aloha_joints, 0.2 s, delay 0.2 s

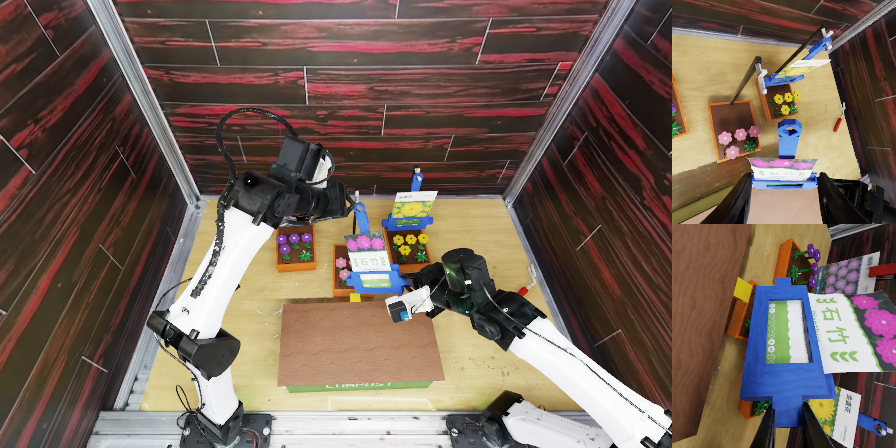R joints 33 61 53 -30 -6 -84, 266 -107 237, 60 51 -61, 57 26 78, 20. L joints -32 104 132 -72 11 -31, 362 46 383, 50 -53 -69, -23 -84 49, 50. Camera -116 53 914, 63 0 -78, 0 -100 0
[-0.567, 1.814, 2.305, -1.258, 0.195, -0.536, 0.52, 0.583, 1.061, 0.929, -0.527, -0.096, -1.469, 0.21]

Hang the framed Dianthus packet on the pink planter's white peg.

[-0.585, 1.855, 2.292, -1.195, 0.164, -0.541, 0.53, 0.583, 1.061, 0.931, -0.524, -0.094, -1.469, 0.08]
